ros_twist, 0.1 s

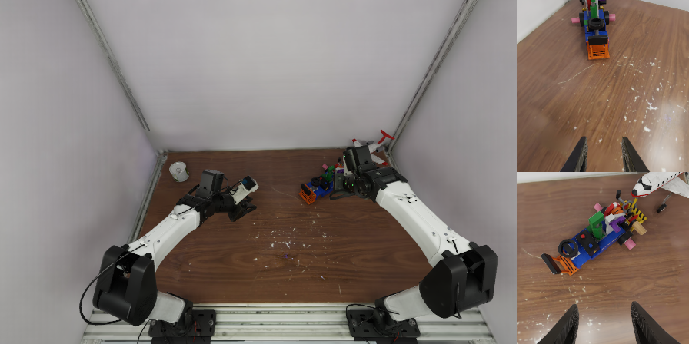R 381 -230 203, 57 -4 -82, -8 -100 0, 54. L 332 92 169, 35 -71 -61, -90 -44 0, 33. Camera -110 37 879, 64 3 -77, 1 -100 -4

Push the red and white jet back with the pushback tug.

finished: true
